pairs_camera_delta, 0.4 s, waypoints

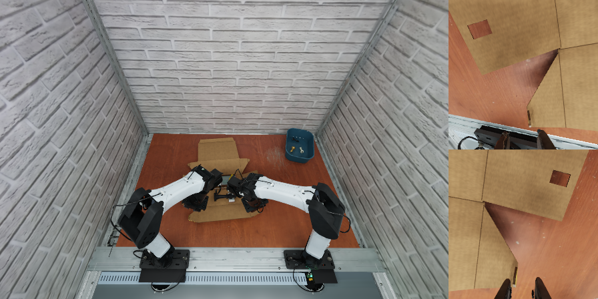R 154 259 841, 29 48 83, 89 -46 -5, 22. L -147 263 815, -37 62 69, 92 36 16, 22. Camera 901, 1 -63 -78

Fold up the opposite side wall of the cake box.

R: position x=+2 y=-124 z=+116 rotation rx=+9.8 ry=-18.5 rz=+20.6 grip=+1 | L: position x=-38 y=-112 z=+89 rotation rx=+6.2 ry=+13.5 rz=-17.0 grip=+1
